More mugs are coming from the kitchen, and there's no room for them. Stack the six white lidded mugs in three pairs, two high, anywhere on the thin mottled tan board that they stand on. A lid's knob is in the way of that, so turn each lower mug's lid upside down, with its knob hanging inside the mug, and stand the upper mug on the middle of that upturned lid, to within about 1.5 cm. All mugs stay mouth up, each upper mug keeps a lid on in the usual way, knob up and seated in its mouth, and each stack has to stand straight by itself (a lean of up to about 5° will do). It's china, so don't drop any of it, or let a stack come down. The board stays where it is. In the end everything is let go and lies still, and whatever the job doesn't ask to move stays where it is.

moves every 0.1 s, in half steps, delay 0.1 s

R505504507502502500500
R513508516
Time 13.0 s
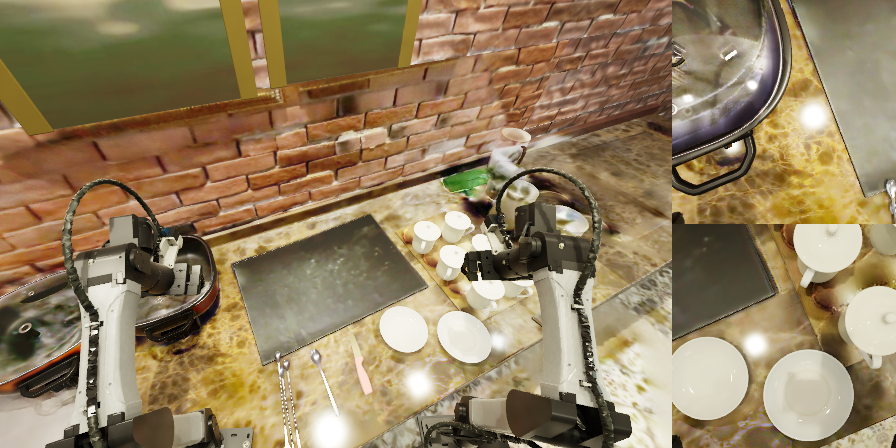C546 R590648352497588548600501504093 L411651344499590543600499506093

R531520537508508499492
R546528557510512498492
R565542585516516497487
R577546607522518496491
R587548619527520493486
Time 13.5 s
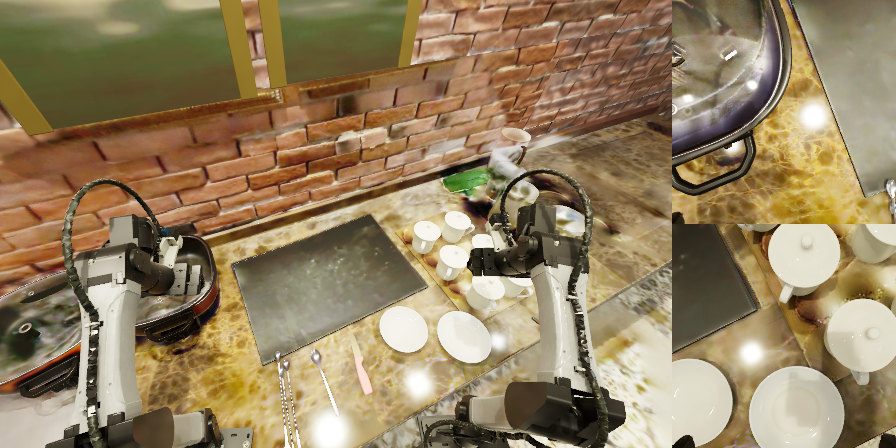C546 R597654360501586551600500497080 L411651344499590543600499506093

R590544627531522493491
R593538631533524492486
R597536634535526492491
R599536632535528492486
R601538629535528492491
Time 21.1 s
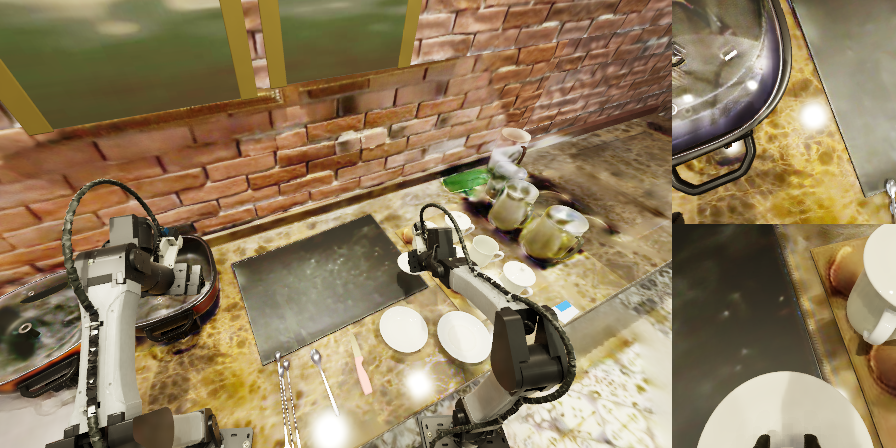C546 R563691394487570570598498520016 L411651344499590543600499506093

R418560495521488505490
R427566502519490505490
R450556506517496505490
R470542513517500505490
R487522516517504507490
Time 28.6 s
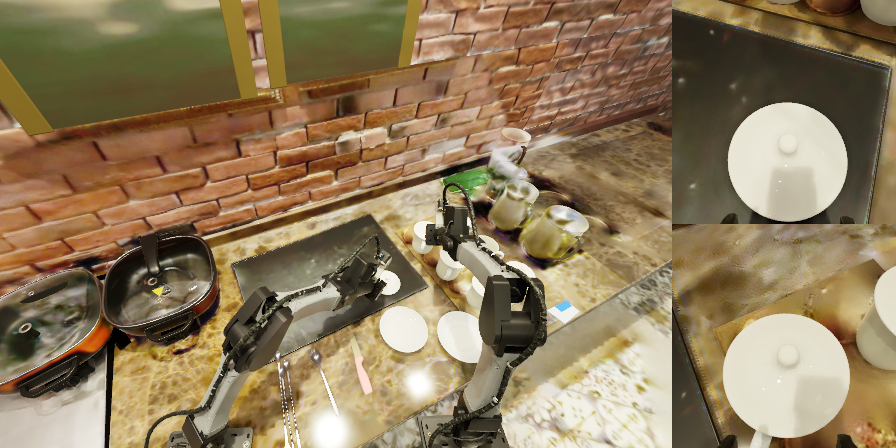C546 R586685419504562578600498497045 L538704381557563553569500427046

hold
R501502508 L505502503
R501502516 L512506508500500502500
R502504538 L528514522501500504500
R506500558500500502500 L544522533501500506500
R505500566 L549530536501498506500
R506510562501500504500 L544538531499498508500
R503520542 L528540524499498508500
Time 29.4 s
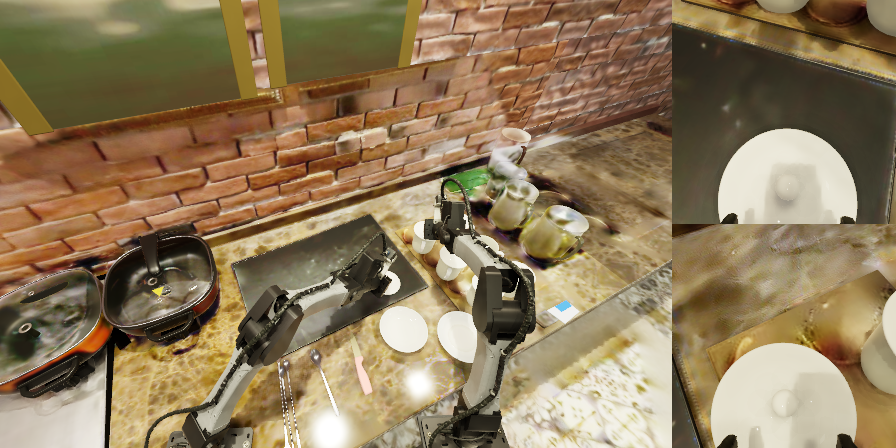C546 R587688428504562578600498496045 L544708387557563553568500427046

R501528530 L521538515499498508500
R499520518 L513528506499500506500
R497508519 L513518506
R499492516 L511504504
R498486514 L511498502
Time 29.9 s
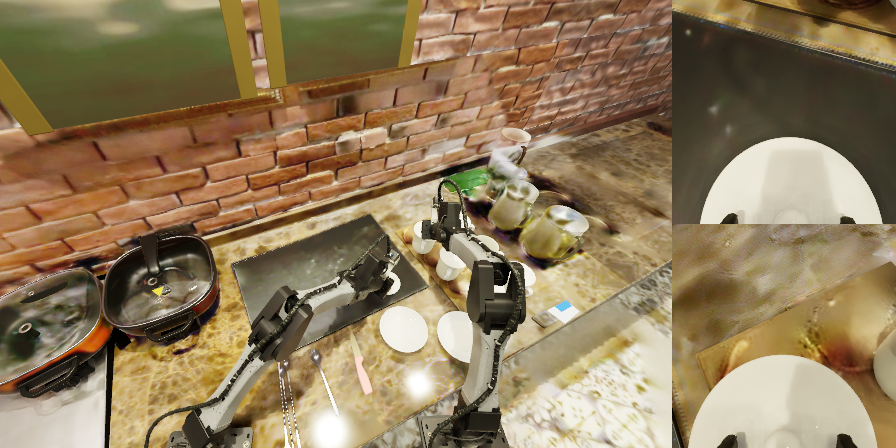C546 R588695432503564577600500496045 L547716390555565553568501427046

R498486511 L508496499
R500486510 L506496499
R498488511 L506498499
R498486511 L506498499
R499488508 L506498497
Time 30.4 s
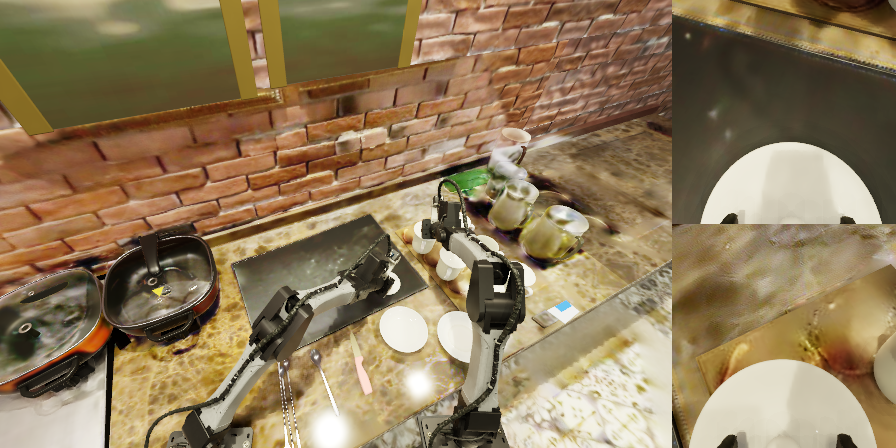C546 R588694432503564577600500496045 L548715391555565553568502427046

R499492506 L503502495
L503504495
hold
hold
hold
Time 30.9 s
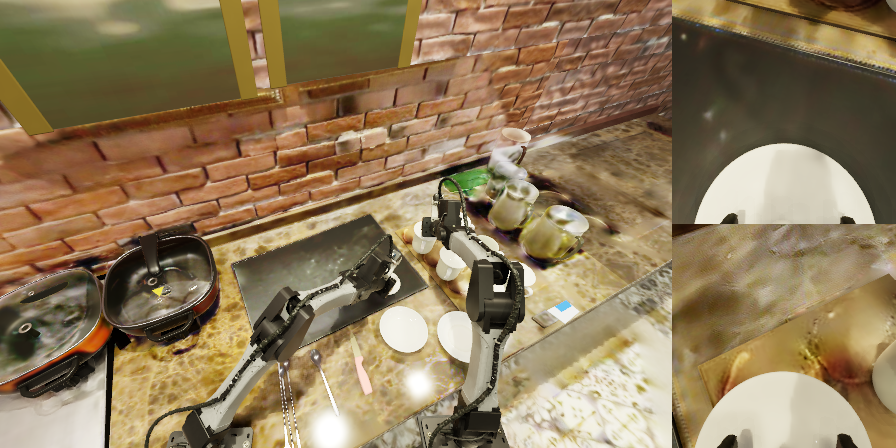C546 R588693433503563578600500496045 L548715390554565553568502427046

hold
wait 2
R498502498498500500460 L500498502502500500460
R500500498500500500460 L500498502502500500460
R500502498498500500476 L500498502502500500475
R500502498498500500485 L500500500500500498484
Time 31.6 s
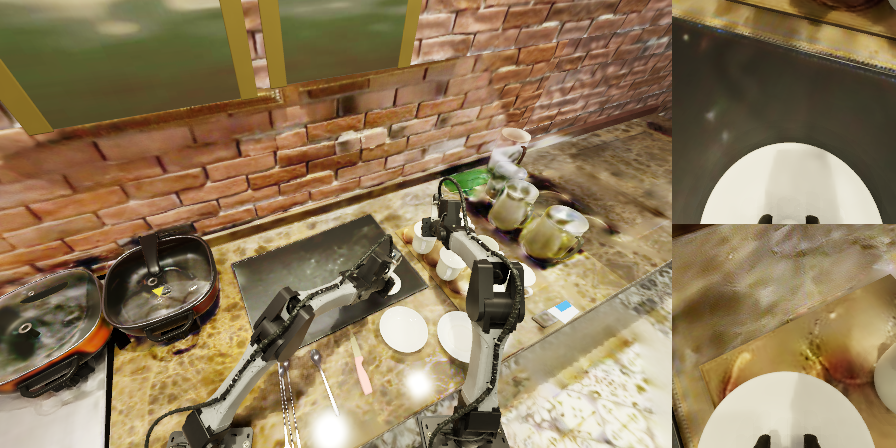C546 R588693434503563578600500497016 L548715390554565553569503427016

R500502498498500500485 L500498500500500498484
R500502498498500500485 L500498500500500498484
R502496498 L500488500
R500490498 L500476500
R500476498 L500450500
R500462500 L500422500
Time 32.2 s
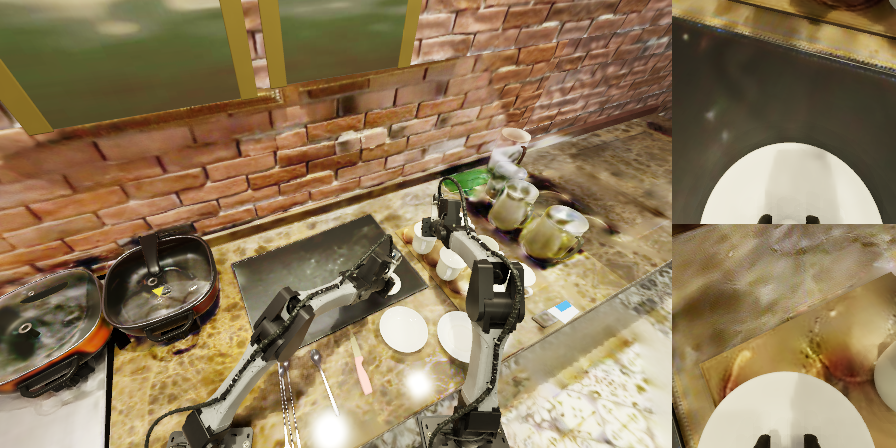C546 R588693433503564577600500497016 L548715390554565553569503427016

R500438500 L479392495500492486490
R500422500 L458364491501484471490
R478422477506494499490 L431358485500474453490
R456430453504490499490 L422348493504466439490
R435448426504484499490 L416348506506460426490
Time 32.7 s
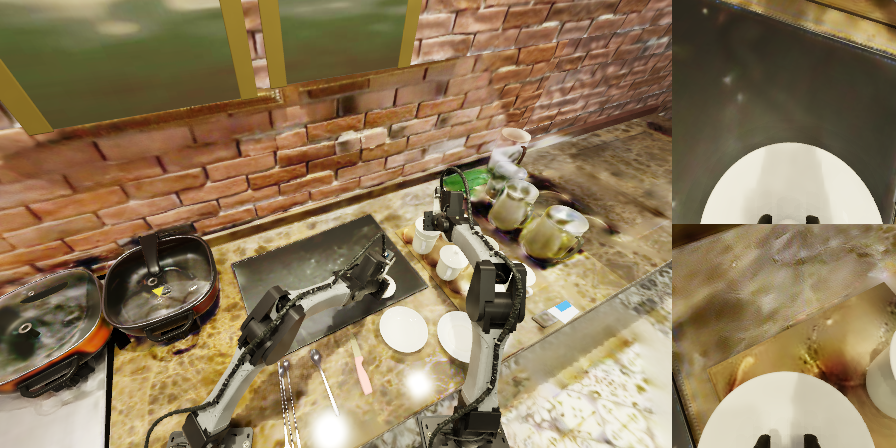C546 R587686433502565576600500497016 L540710385552567553573496432016

R417446415508480499490 L416358510507460422490
R407450416512476500490 L424364507509460419490
R410450424516476499490 L432366503509462419490
R417460429518476499490 L442362504511462419490
R419468430518476499490 L444360507511460419490
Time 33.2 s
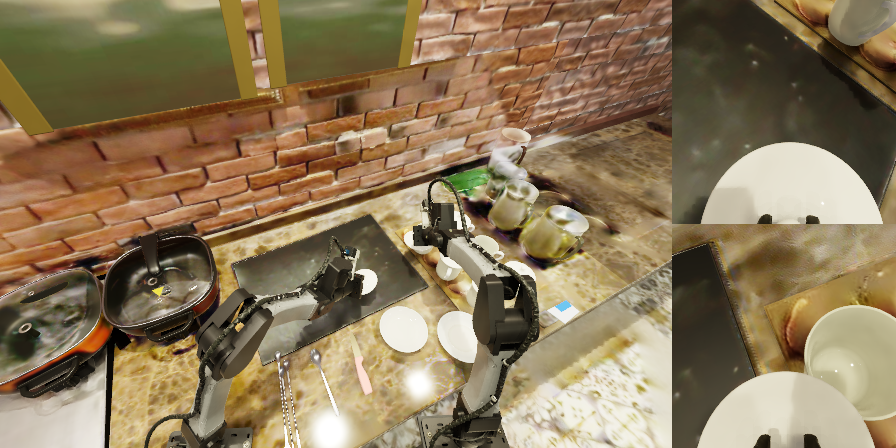C546 R572687415494569572600501508016 L522699382556551565582467454016

R420480434518478501490 L449362512511458419490
R423490438520478501490 L452366514509456419490
R430506445520480501490 L458372517509456421490
R435518450520482501490 L460378517507456422490
R445526463521486503490 L466382514508456424490
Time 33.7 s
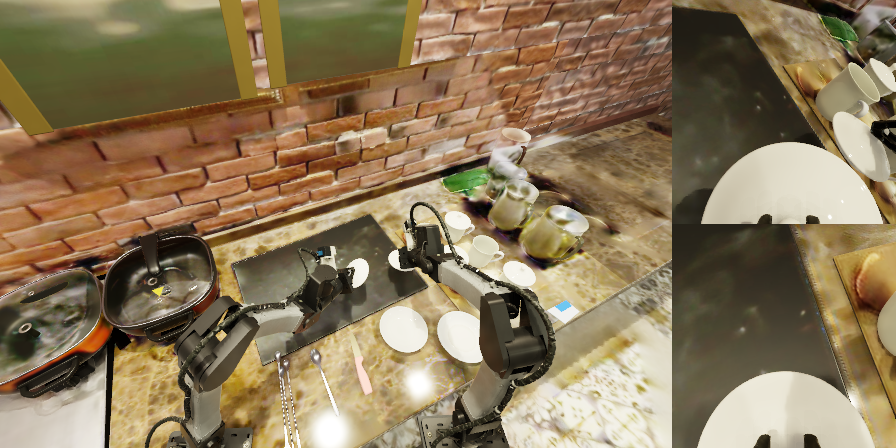C546 R558695400484570570598501521016 L514689382554531578573437475016

R450528470523488502490 L467384512508456424490
R458522481523490502490 L473384507508456424490
R464518488523492504490 L472386505506458424490
R474516500523496504490 L468390505506456424490
R483522505519498503490 L465388508505456422490
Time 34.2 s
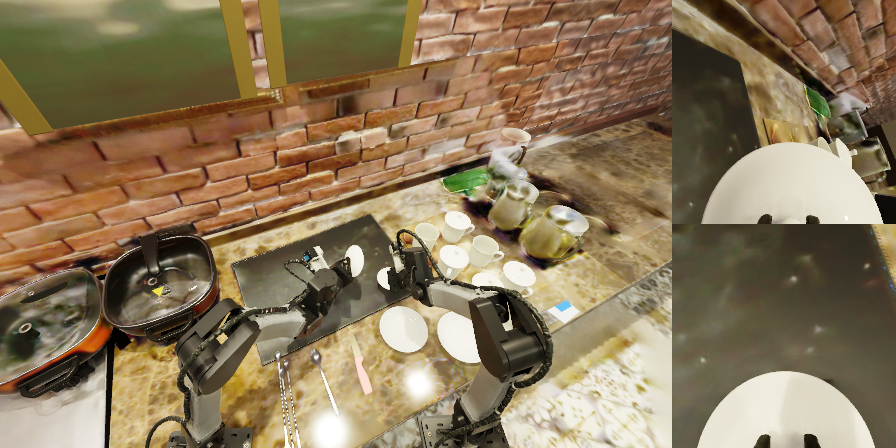C546 R549708391478568570596501529016 L510680385539517590551414494016

R491522508514500502490 L467386508508458424490
R495514509514502502490 L471384507508460426490
R495508509514502502490 L472394505507464434490
R495508507512500502490 L474406502507468442490
R497506505511500502490 L476422500507476456490
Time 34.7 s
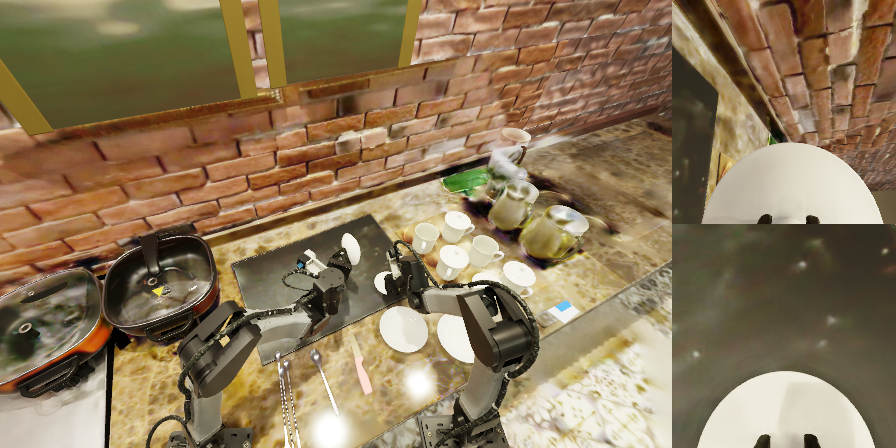C546 R548714392477566572596501529016 L507671386521507598519402503016

R498510498508500501490 L479436497507482466490
R499510494 L483446495506490477490
R499508492 L489450494505494483490
R500508490 L493450495506496487490
R500510490 L495450495506498487490
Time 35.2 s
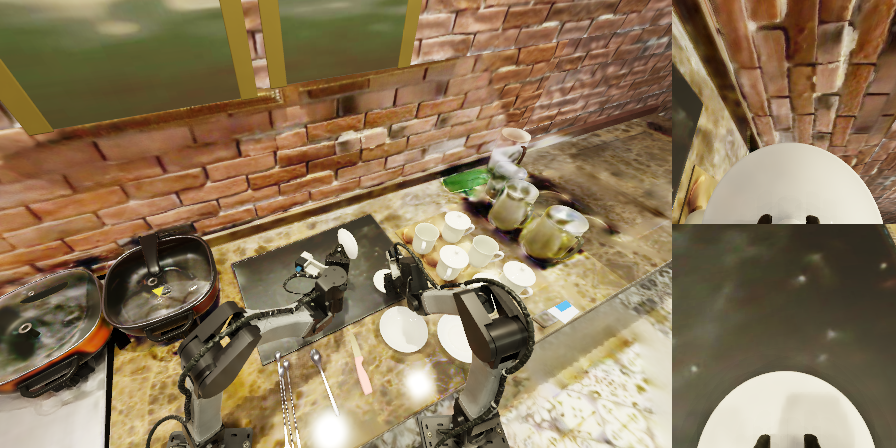C546 R548715393477563574596501529016 L505668387513505599507400505016

R500510488 L495448495508498488490
R500510488 L495452493508500488490
R500510490 L497460494507500493490
R500510490 L498476498503500495490
R500510490 L502492500
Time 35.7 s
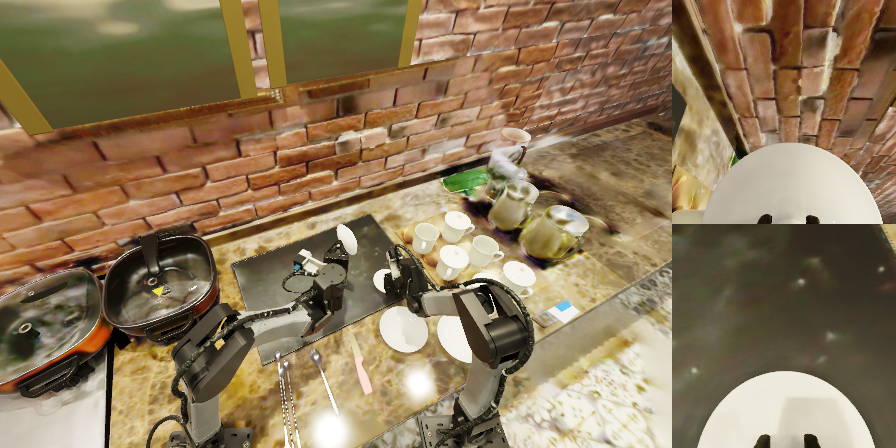C546 R548714393477561576596500529016 L504662386512502599502400502016

R500510490 L502506500
R500510490494500499490 L502508500
R500510490494500499490 L500508500
R500510490494500499490 L500508500
R501510492494498499490 L500508500
R501510492494498499490 L500508500
R501510492 L500508500
R503510491 L500508500
R501508492 L500508500
R501506494 L500508500
R501506496 L500506500
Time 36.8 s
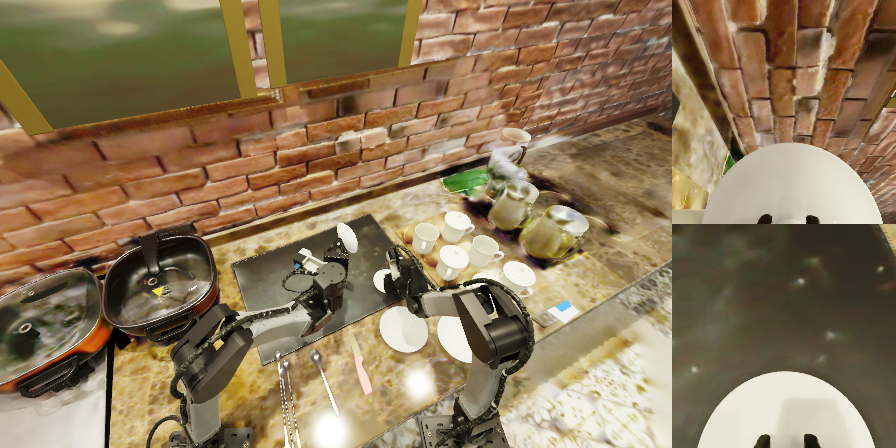C546 R548714393477561576596500529016 L504661386512501599501400501016

R502504498 L500506500
R500504498 L500506500
R500504498 L500506500
R502504498 L500504500
R502504498 L500504500
R502504498 L500504500
R502504498 L500504500
R502504498 L500504500
L500504500
L500504500
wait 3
R500502498500500500521
R500502500500500500521
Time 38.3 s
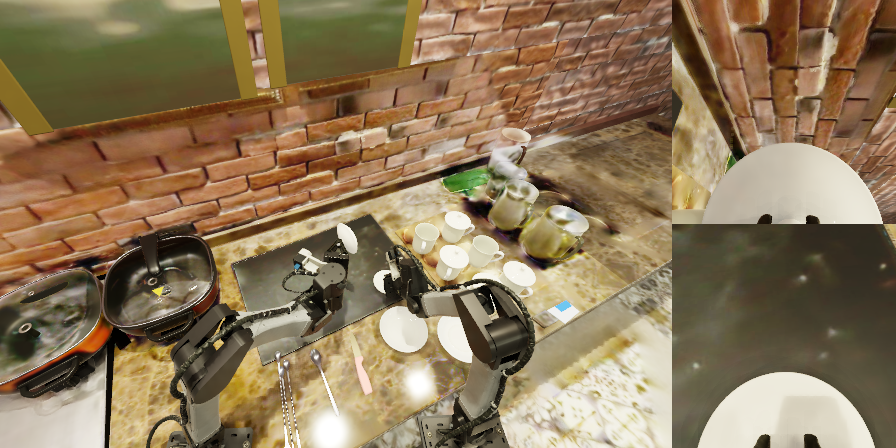C546 R547715392477562575596500530017 L504662386512502599502400502016

R500500502500502500518
R503494508
R504494510504504499500
R503494508
R503494508
R503484504
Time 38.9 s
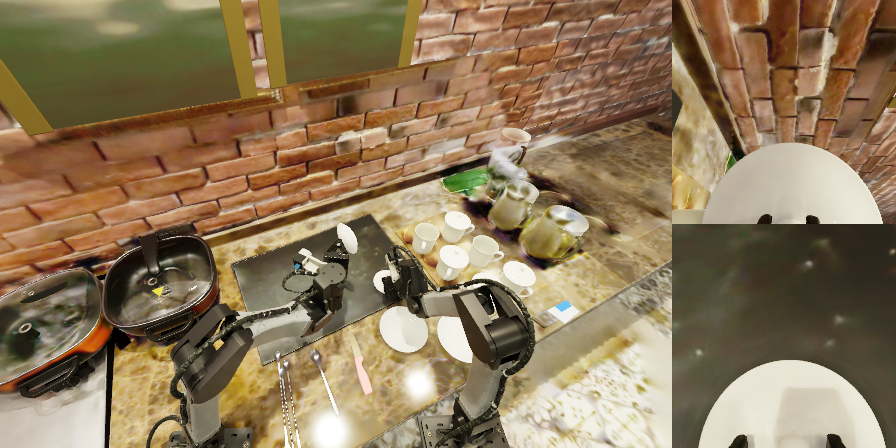C546 R547716391476564573595500530036 L504662386512502599502400502016

R502472500
R501442496501500506512
R499412492500498512512
R485390507497496531517
R471368531498494549511
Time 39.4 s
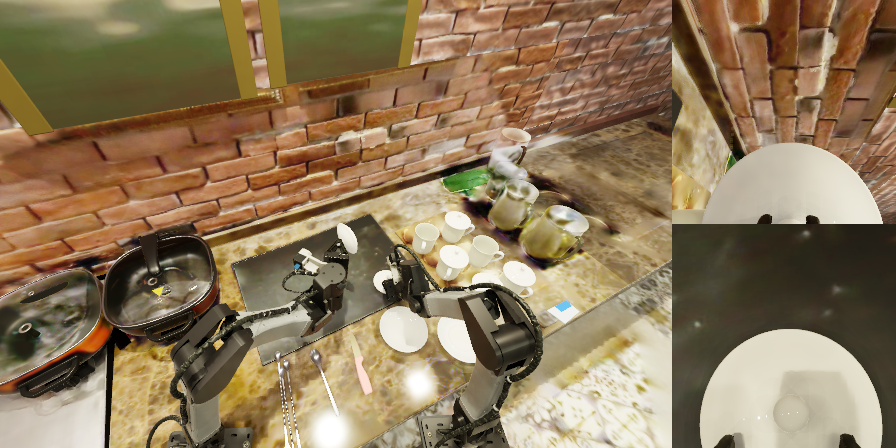C546 R549716386477570567596503529050 L504662386512502599502400502016

R460358551496492561517
R454360550493490568511
R448364539490486573515
R444372532488484573509
R441382526486484573511
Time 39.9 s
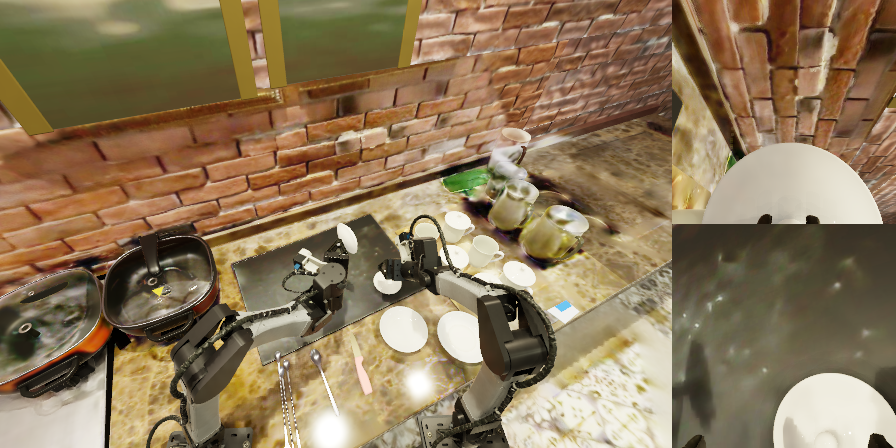C546 R545699392454567559589538526075 L504662386512502599502400502016

R441388524484484572507
R438388518484484572507
R440384518486484573500
R440380514488486573500
R439380512490486573500
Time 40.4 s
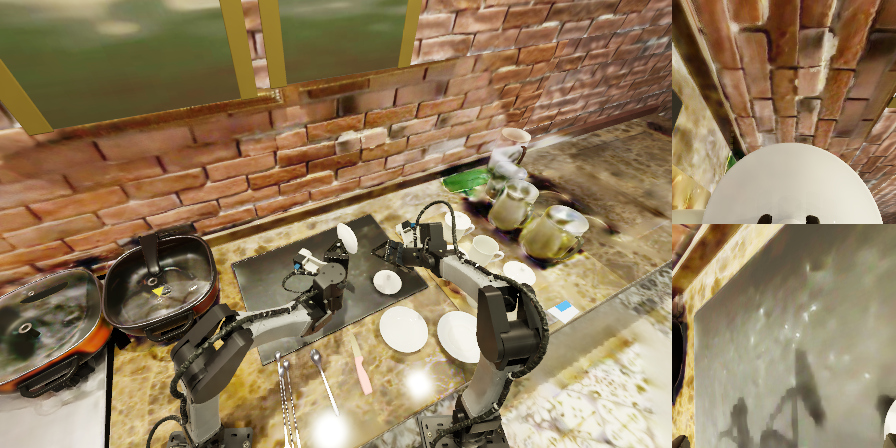C546 R537688394428554544565575515086 L504662386512502599502400502016

R440376514494486572500
R440370518498486571500
R444370517503486568500
R449376512507488564500
R452388504509488555500
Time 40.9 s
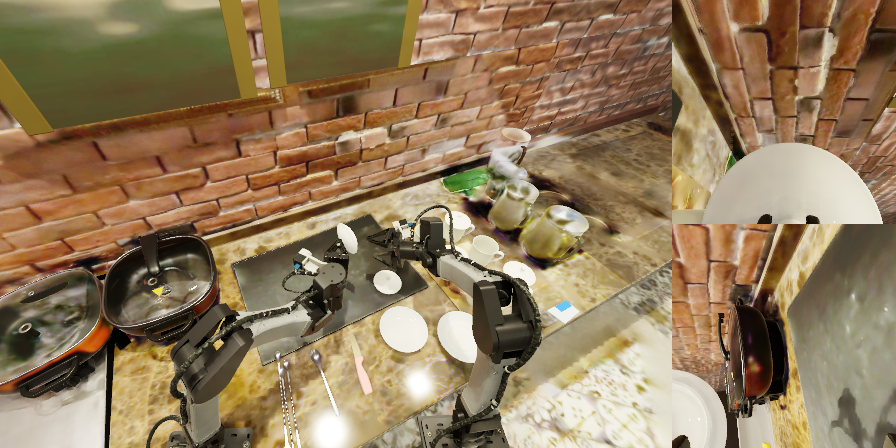C546 R529677395411529536530595497086 L504662386512502599502400502016

R455396499510488549500
R464402500515488540500
R471406499518490536500
R479416497521492527500
R483426495524492520500
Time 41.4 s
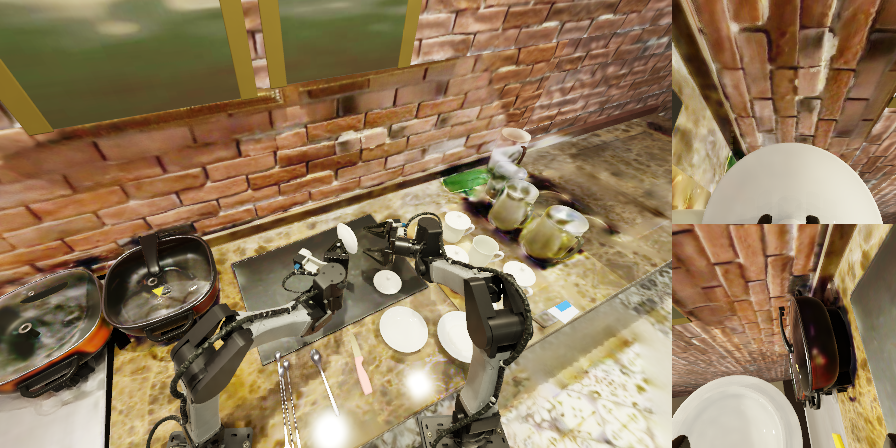C546 R523670396406510532506599487087 L504662386512502599502400502016

R487434494527494514500
R489442494528494510500
R491448493529494505500
R491452493529494505500
R491454493529494503500
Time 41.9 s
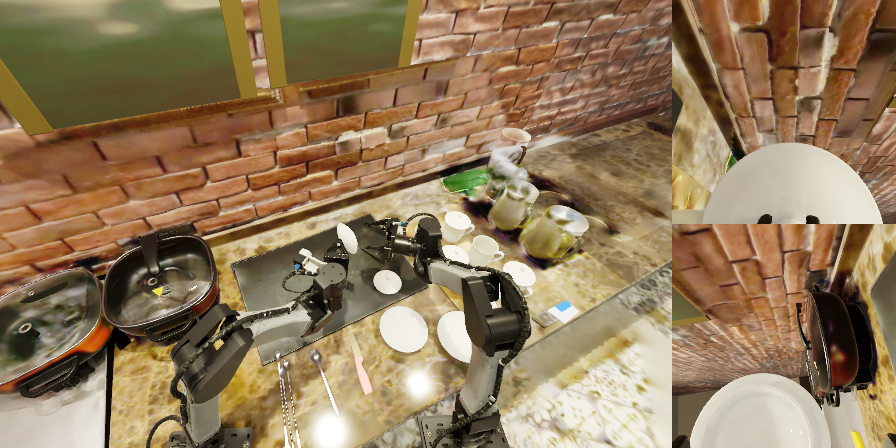C546 R522667396405505532500599486087 L504662386512502599502400502016

R493456495527496504500
R495462497523498502500
R498466500521500503500
R500472500514500502500
R500478502512500500500
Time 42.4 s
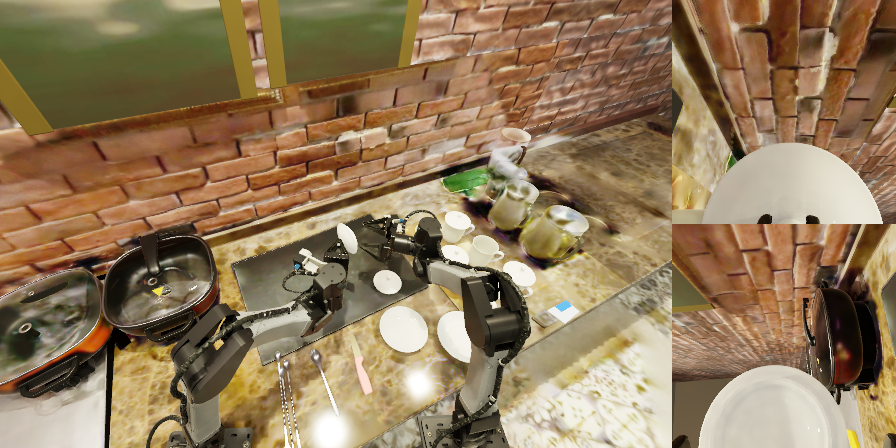C546 R521664395405501530499600493087 L504662386512502599502400502016

R500484502508500501500
R500488502
R502494500
hold
hold
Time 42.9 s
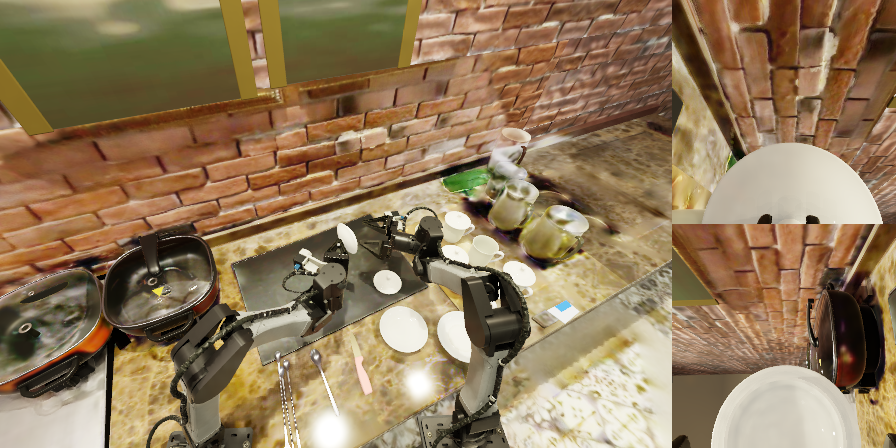C546 R521662395405499530498600498087 L504662386512502599502400502016

hold
R493500497
R485500492
R465500488
R452500482
R455500483
R464500488
R479500493498508498500
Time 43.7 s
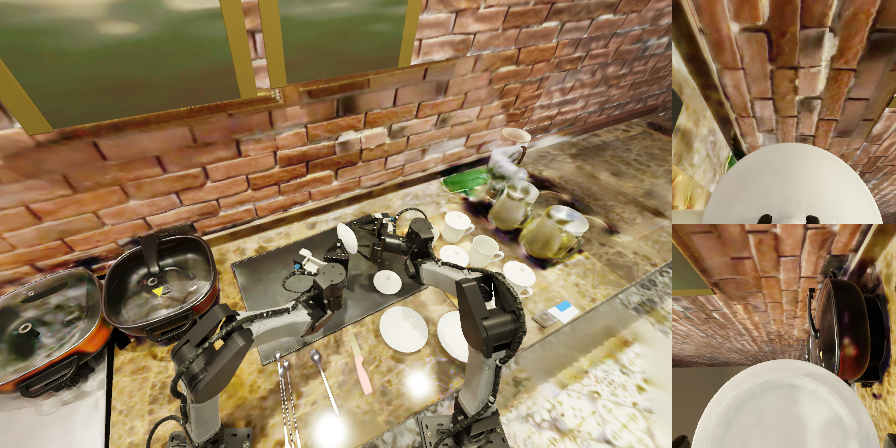C546 R512662392404499526498600498087 L504662386512502599502400502016

R485500496498508498500
R493500497498506498493
R497504496496504499493
R499504494496504499495
R499504494
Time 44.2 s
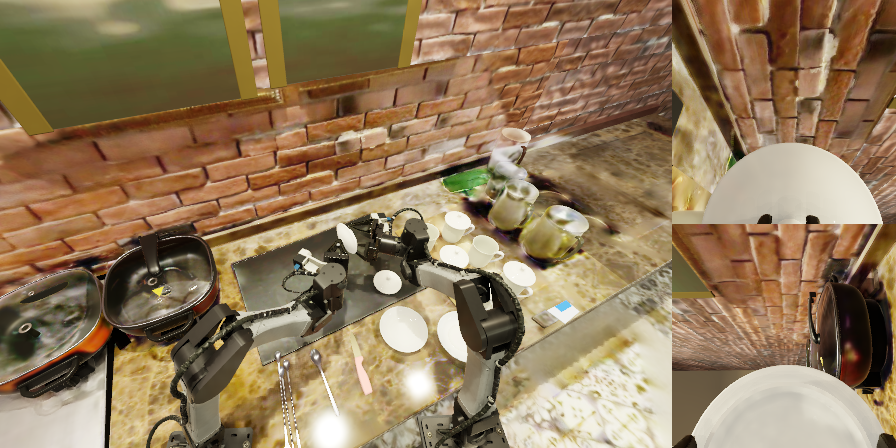C546 R510661392404499528499600499081 L504662386512502599502400502016

R499504494
R499504494
R499504494
R499504494
R499506494
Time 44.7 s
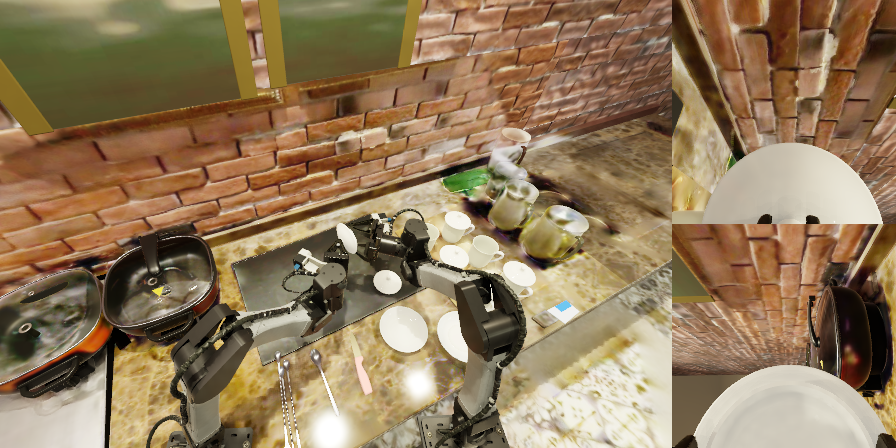C546 R510661392405499530499600499080 L504662386512502599502400502016

R497506496
R497504496
R498502498
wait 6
R498502498498498500481
R498502498498498500481
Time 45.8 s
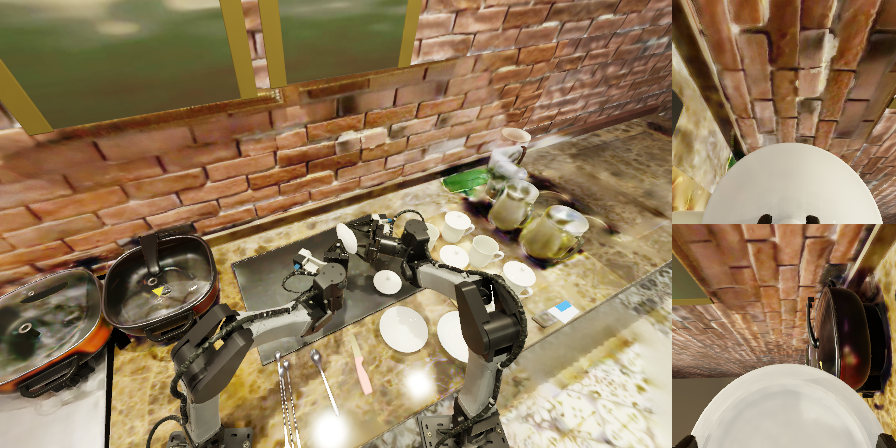C546 R510662392405500531499600498077 L504662386512502599502400502016

R498500498500498502488
R500500498500498502489
R500500498500498502489
L500500500502500500520
L500498500502500500520
L500500500500500500517
L500506500
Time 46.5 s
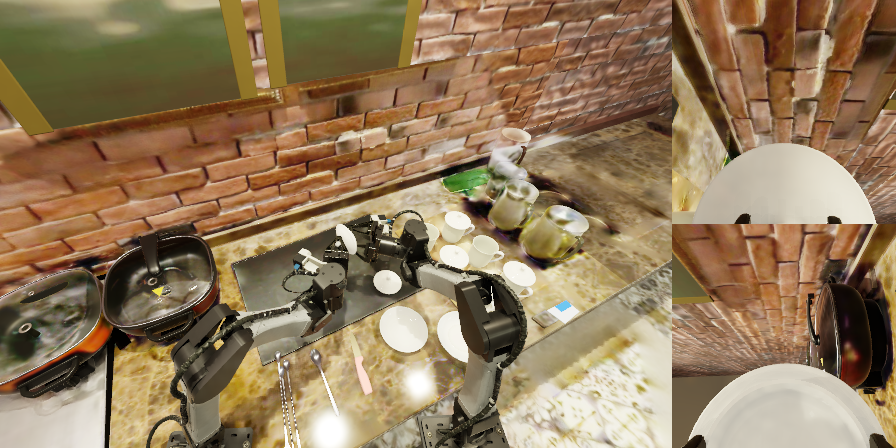C546 R510662391405500530499600497073 L504661386511501599501400500035

R503502504 L502506500
R501502504 L500508500
R510504509 L497508492
R521506515500502498490 L493506485
R539506518501506492490 L493512473499504508506
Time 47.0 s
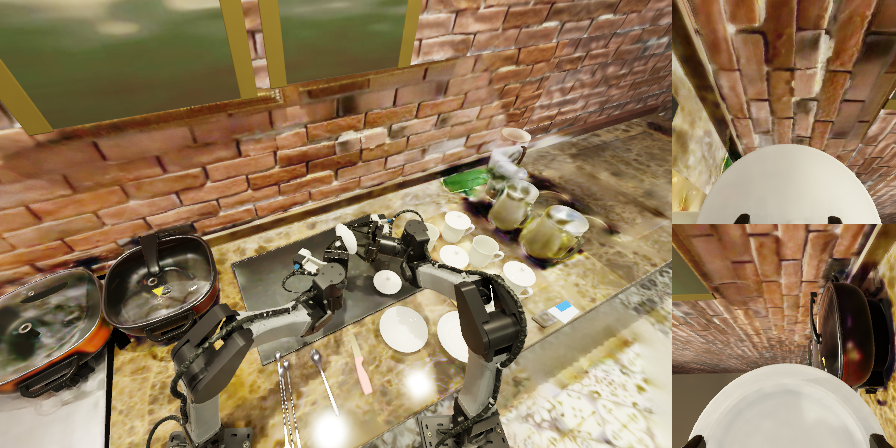C546 R510661391404499529498600498073 L504662386511501599501400501035

R558504521502510486490 L493510461500508514506
R581502525504514477490 L507504466506516525500
R595492525508520472490 L516492477510522533500
R603476521511520470490 L527494489512528538500
R598468514515518467490 L533502492513530544500
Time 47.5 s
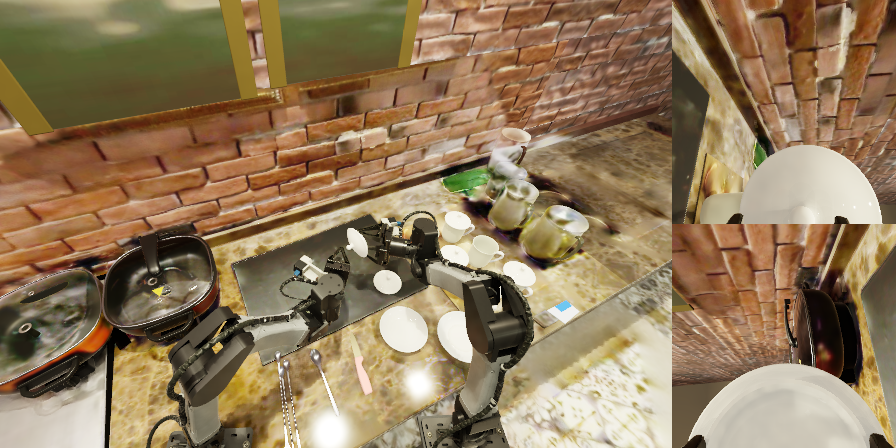C546 R520667393406510532508599493073 L506669381520505598516401502041

R597472512514516463490 L536510494512532549500
R601486510512518462490 L536520496512532551500
R613494508509520458490 L536532498511532553500
R623498508509522454490 L535542502510530557500
R633496508508522448490 L535546502508530558500
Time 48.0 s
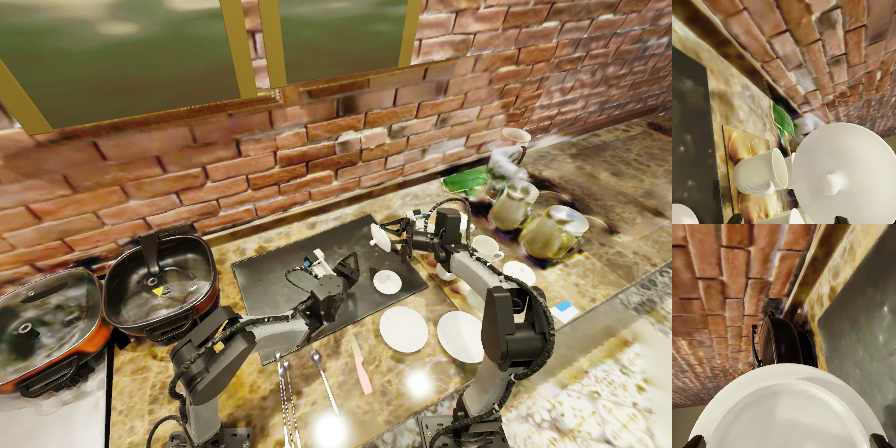C546 R539666397413525542527596497073 L514671379539507592541409490041

R641494507509524446490 L535542504508532558500
R655496503508524440490 L536536506510532557500
R662506499506526436490 L536532508512532557500
R668508498505526434490 L536536506510532557500
R670512498503526433490 L537540504510532557500
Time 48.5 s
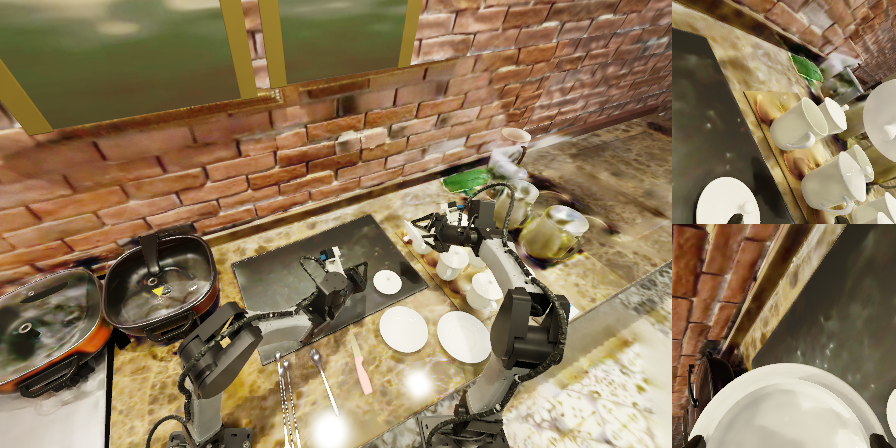C546 R566665401432546557554584496073 L522680378553519582565428475041

R672518498501526433490 L535542504510530557500
R675522501499526433490 L531544505510530557500
R675526503497526434490 L531546505508530558500
R677526505495526434490 L531546503508532558500
R677522505497528434490 L531546503508532558500
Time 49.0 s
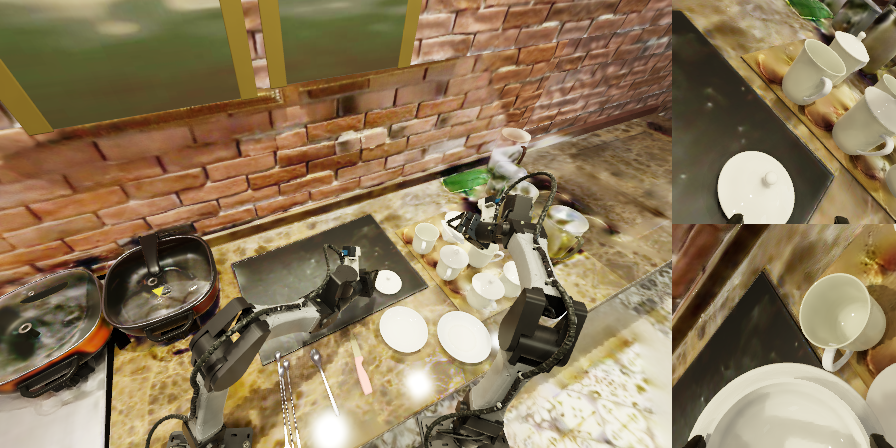C546 R597667403463562569579560488073 L530687378561534572577453457041

R679516505499528433490 L529550501508532560500
R663526503501528431490 L525560502508532560500
R649532506502530429490 L519568503508532560500
R608546504503528435490 L511574504505530556500
R577560499502526441490 L507574505505528552500
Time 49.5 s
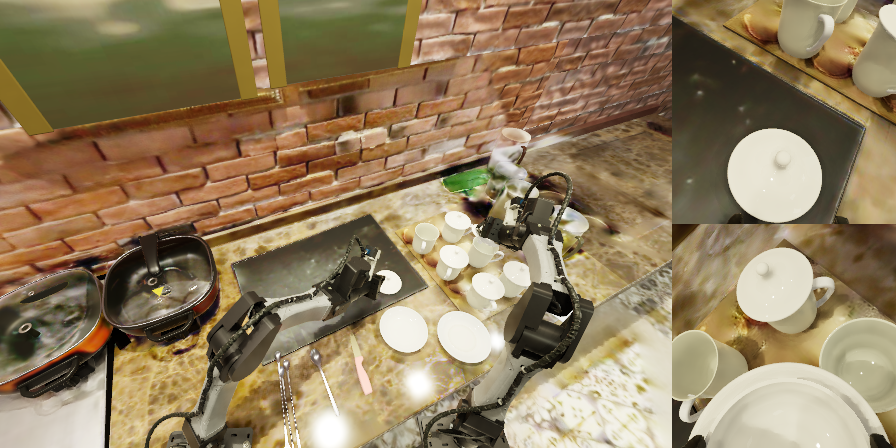C546 R624674405499569572592528474073 L536696379560551561577481440041

R553546499506524448490 L503564506505524544500
R539516504510520452490 L499552508506520536500
R538480508515516459490 L497534507504514526500
R540460508517514467490 L497520509503510520500
R537450504514512475490 L497506509504506512500
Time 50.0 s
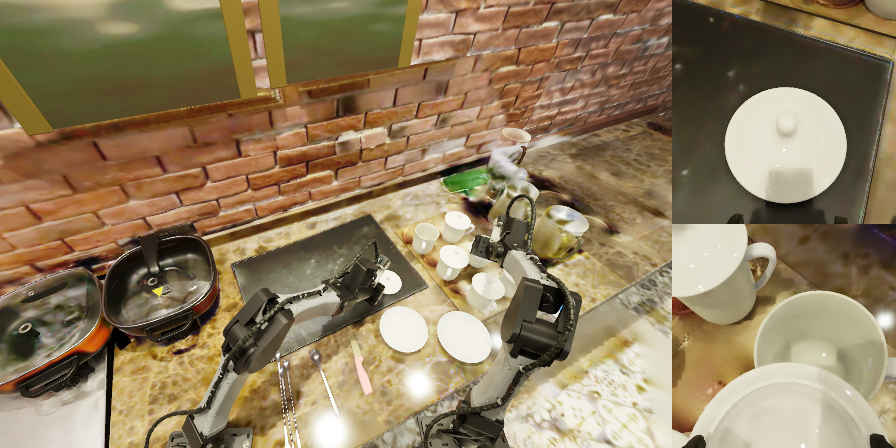C546 R628691404519570569594508467073 L538707379556563554570499429041

R533448501511510480490 L498500511503502508500
R526454496508508485490 L495500509
R521458494506508487490 L497498509
R519460493506506487490 L498498511
R519460493506506489490 L498498511
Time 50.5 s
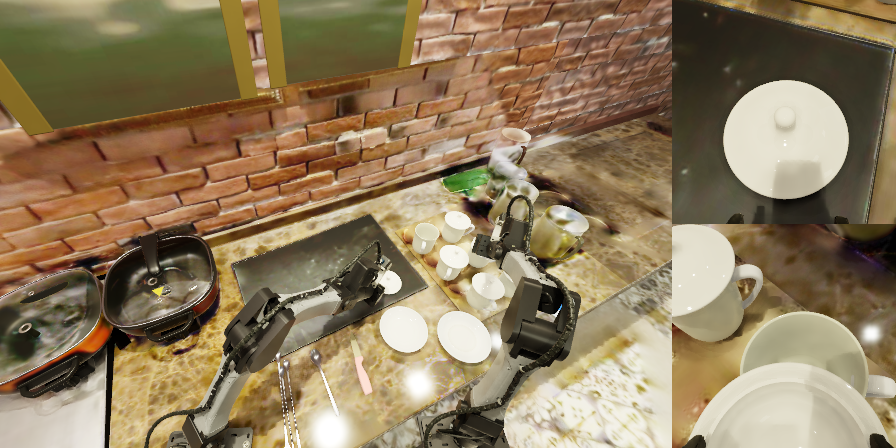C546 R630690406524566571593504465073 L538708379555565553568502427041

R515464493505506491490 L498498511
R511474494503504493490 L497500507
R510490496 L498500502
R506500499 L498500502
R504502499
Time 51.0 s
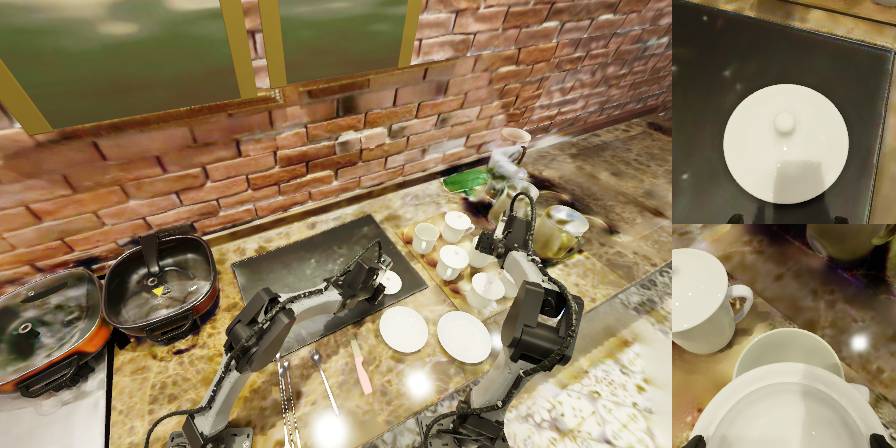C546 R632685405529563572593500463073 L538707379555565553568503427041

hold
hold
R504504510
R507506519
R517512544
R525524565
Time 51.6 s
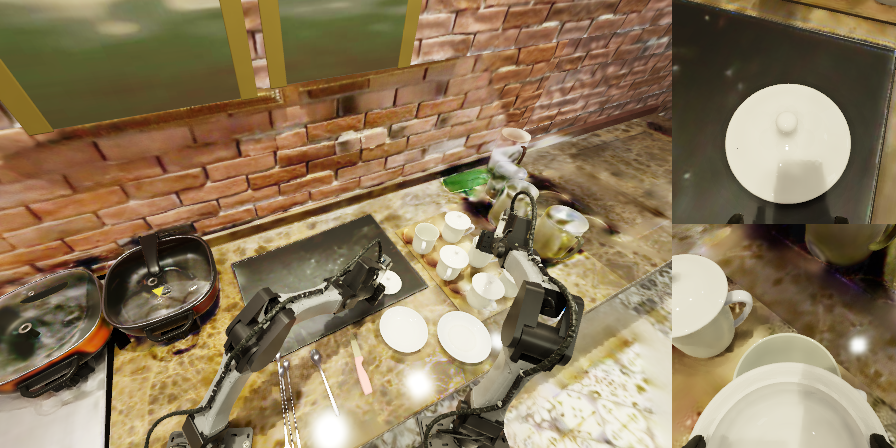C546 R632683406529562573593500463073 L538707380554565553568503427041

R525556565494500503490
R518582550491500506490
R511586527491500506490
R507574519
R505550515
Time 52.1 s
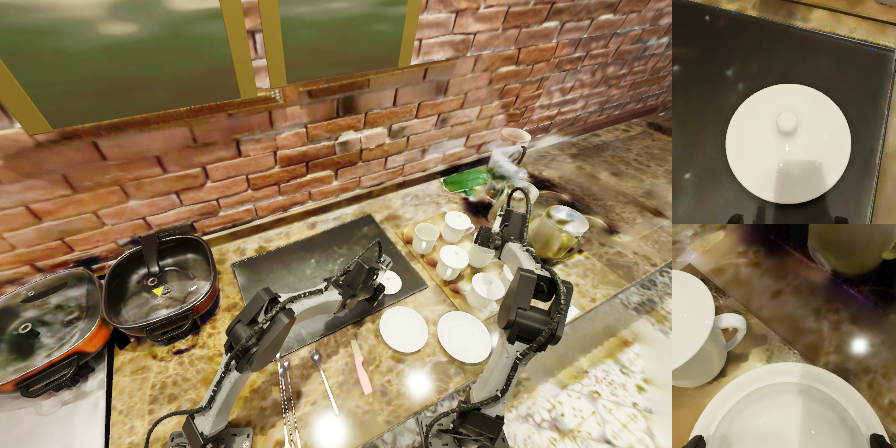C546 R636690415529563572593500463073 L538707380554565553568503427041

R504542513
R501542508
R501548504
R498550500494500503490
R498550498492500503490
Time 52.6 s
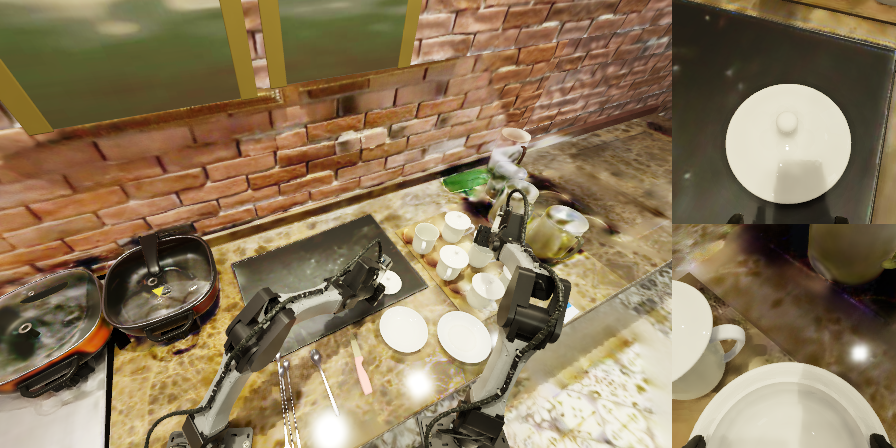C546 R637690417530560574593500463073 L538707380554565553568503427041

R498550498492500503490
R500548498492500503490
R500544498492500503490
R498528498
R498508500
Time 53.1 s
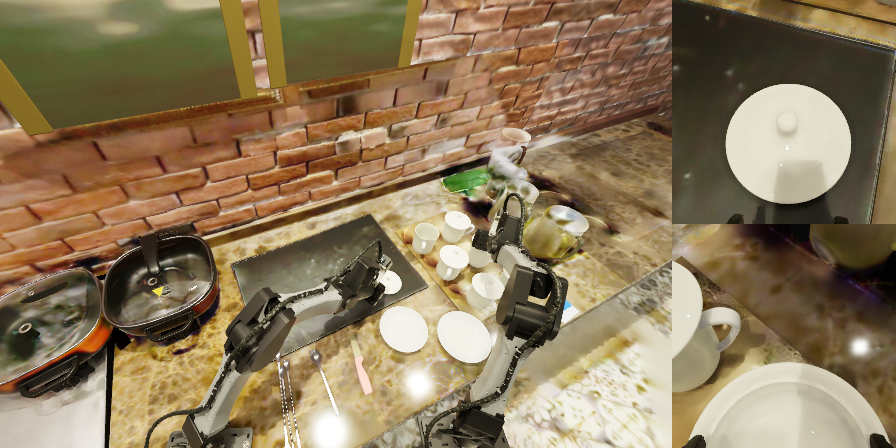C546 R637696417529563572593500463073 L538707380554565553568503427041

R498504498
R500504498
R500504498
R500504498
hold
R498504498
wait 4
R498504498500500502517
R500502498500500502517
R500502498500500502512
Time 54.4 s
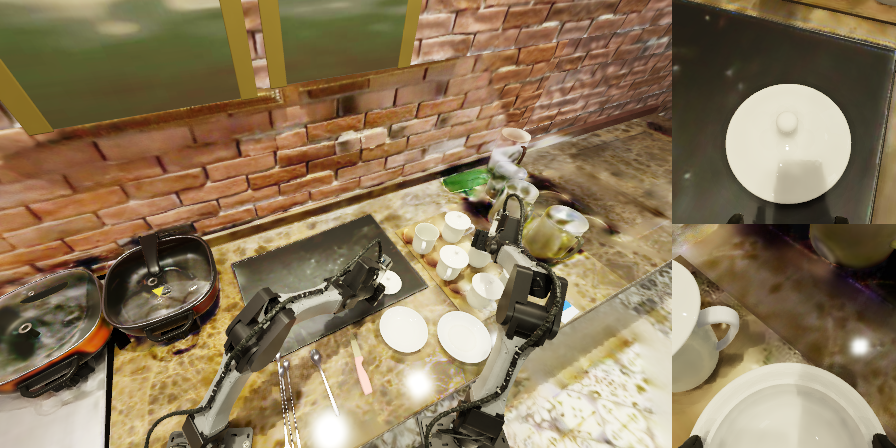C546 R637696417529563572593500463082 L538707380554565553568503427041

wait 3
R498488498
R497476496
R488444498500498500500
R479414497502496500500
R444386515508490497477
R411362537515484495477
